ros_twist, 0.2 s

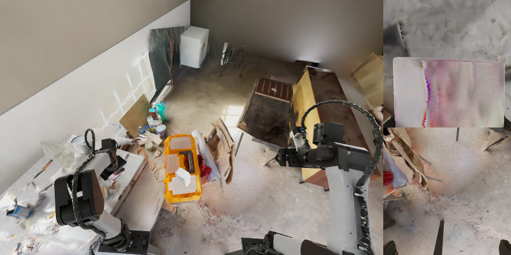R 278 -356 318, 48 -1 -88, 1 -100 1, 93. L 304 464 62, 16 33 -93, 84 -54 -4, 86. Camera -59 24 865, 66 3 -75, 5 -100 1

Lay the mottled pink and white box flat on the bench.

right_twist: {linear: {x: 0.000, y: 0.000, z: 0.000}, angular: {x: 0.00, y: 0.00, z: 0.00}}
right_gripper: {position: 0.093}
left_twist: {linear: {x: 0.051, y: -0.016, z: -0.039}, angular: {x: -0.05, y: 0.00, z: -0.13}}
left_gripper: {position: 0.044}
